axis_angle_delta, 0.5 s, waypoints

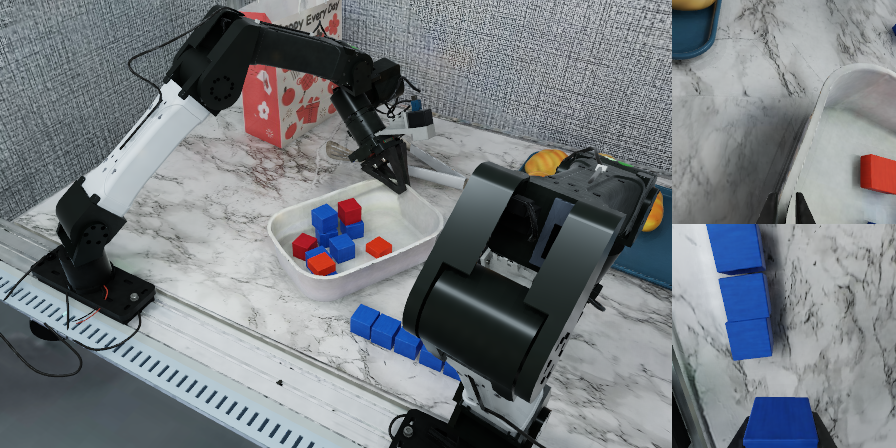R 152 -301 89, 3 17 -99, 99 -13 1, 30. L 401 -21 64, -26 -74 -63, -96 11 26, 12. Camera -366 -326 658, 67 38 -64, 49 -87 0

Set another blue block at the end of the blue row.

right position: -1.4 -0.5 -2.4; rotation: 0.22 0.04 0.98 7.8; gripper: 1.5
left position: 0.0 0.0 0.0; rotation: -0.46 -0.03 0.89 0.6; gripper: 0.3
